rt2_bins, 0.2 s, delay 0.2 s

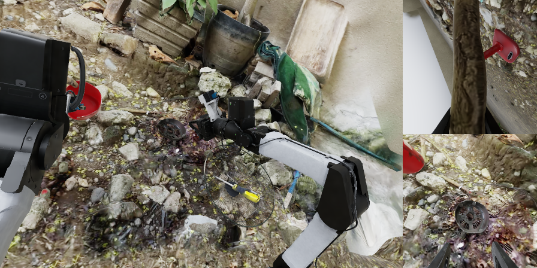R 498 -146 174, 74 33 -59, 45 -89 6, 52. L 348 350 409, 73 58 -35, -53 16 -83, 34. Camera 2 198 725, 56 -44 -70, -27 -90 34

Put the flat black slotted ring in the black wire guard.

0 132 139 116 119 138 124 119 125 124 130 115 126 133 255
